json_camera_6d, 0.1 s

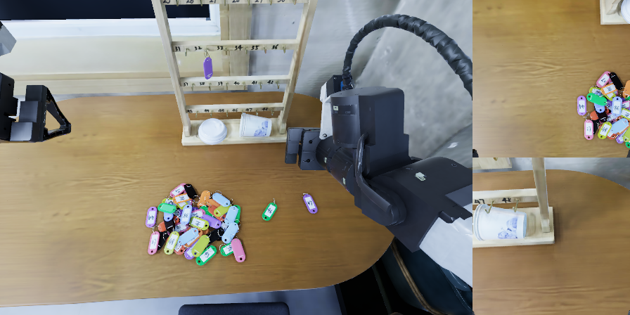R 151 -37 458, -3 -32 95, 100 1 3, 93. L -276 -40 312, -2 12 99, 100 -1 2, 93. Camera 548, 1 -56 -83
{"right": {"position": [0.151, -0.037, 0.458], "rotation": [0.022, -0.948, -0.317, 0.999, 0.012, 0.035], "gripper": 0.093}, "left": {"position": [-0.276, -0.040, 0.312], "rotation": [-0.014, -0.993, 0.118, 1.000, -0.012, 0.017], "gripper": 0.093}}

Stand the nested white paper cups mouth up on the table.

{"right": {"position": [0.127, -0.051, 0.476], "rotation": [0.075, -0.885, -0.459, 0.997, 0.056, 0.056], "gripper": 0.093}, "left": {"position": [-0.276, -0.040, 0.312], "rotation": [-0.014, -0.993, 0.118, 1.000, -0.012, 0.017], "gripper": 0.093}}
